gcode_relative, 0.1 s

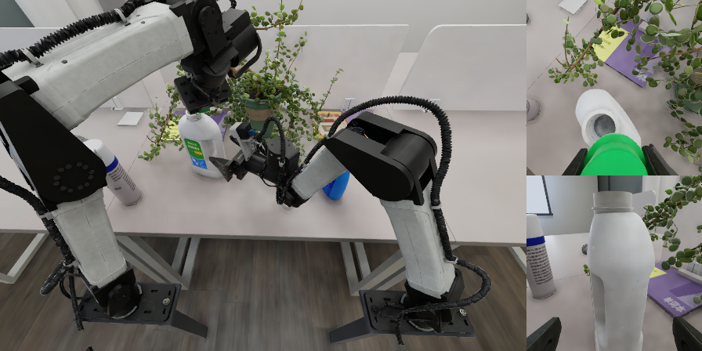R 358 133 132, 46 89 5, 89 -46 1, 94. L 378 175 260, 52 41 -75, 61 -80 -2, 44. Camera -86 2 548, 64 3 -77, 3 -100 -1

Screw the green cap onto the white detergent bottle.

T1 G91 G1 X5.0 Y10.4 Z-2.1 A0.0 B0.4 C0.0 S94.0
T2 G91 G1 X1.9 Y5.8 Z-0.1 A0.2 B0.0 C0.2 S33.6
